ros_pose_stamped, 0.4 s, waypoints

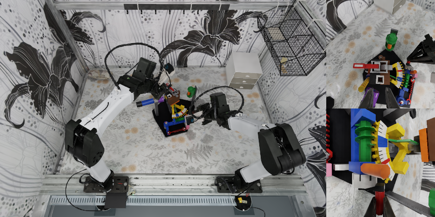R 340 -119 89, 47 56 -69, 73 20 66, 11. L 377 33 250, 42 -57 -70, -80 -59 -1, 16. Camera -125 39 903, 52 1 -86, 0 -100 -1
right_pose: {position: {x: 0.3402, y: -0.1187, z: 0.0890}, orientation: {x: 0.495, y: 0.773, z: 0.393, w: 0.050}}
right_gripper: {position: 0.0113}
left_pose: {position: {x: 0.3774, y: 0.0332, z: 0.2499}, orientation: {x: 0.823, y: -0.417, z: 0.345, w: 0.171}}
left_gripper: {position: 0.0158}

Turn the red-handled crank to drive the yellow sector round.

right_pose: {position: {x: 0.3234, y: -0.1230, z: 0.0923}, orientation: {x: 0.497, y: 0.771, z: 0.396, w: 0.046}}
right_gripper: {position: 0.0000}
left_pose: {position: {x: 0.3776, y: 0.0332, z: 0.2497}, orientation: {x: 0.822, y: -0.420, z: 0.343, w: 0.173}}
left_gripper: {position: 0.0162}
